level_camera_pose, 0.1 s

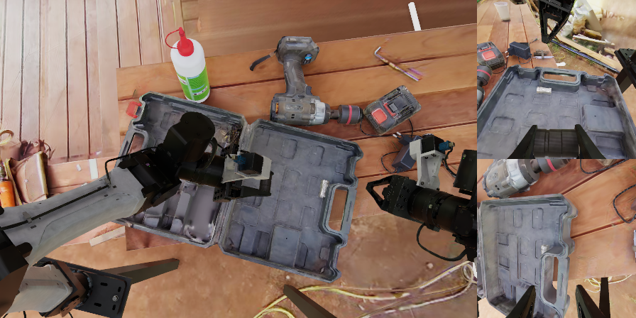R 277 643 106, -36 85 39, 87 46 -18, 42. L 53 629 117, 91 39 -14, -15 -2 -99, 38. Camera 769, 0 97 25, 100 0 0
R569661277464585539587546482042 L513657279591539486485498401038

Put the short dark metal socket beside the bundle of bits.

R559657275446574540576563485042 L513657279591539486485498401022
